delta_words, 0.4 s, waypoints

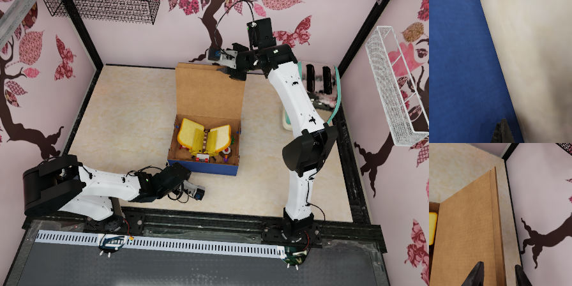R 31 591 632, -66 59 46, 8 -56 82, 30. L -83 880 378, 43 66 61, -39 75 -53, 0. Camera 915, 2 87 50, 100 -2 0

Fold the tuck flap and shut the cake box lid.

R left 1 down 3 away 2 tipaway 0 open 1 L right 2 up 3 away 2 tipaway 1 ccw 1 tipright 1
